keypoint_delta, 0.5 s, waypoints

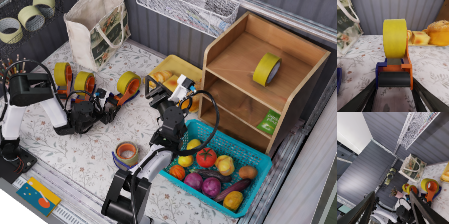R -52 898 770, -41 -19 89, 41 84 36, 71. L -239 1214 922, 60 27 75, 78 -2 -62, 60. Camera 1248, 0 81 59, 100 1 0

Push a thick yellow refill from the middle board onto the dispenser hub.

R500500500498496498502504502 L498502500468504525532501474
